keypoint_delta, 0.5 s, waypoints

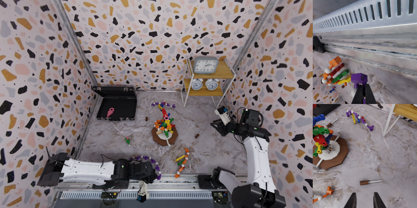R 346 640 389, -45 64 62, 81 0 59, 21. L 9 809 146, 62 78 5, -77 59 24, 6. Camera 879, 2 77 64, 100 -2 0

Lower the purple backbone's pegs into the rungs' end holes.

R500500500496500497503500502 L527454524560445490542442509
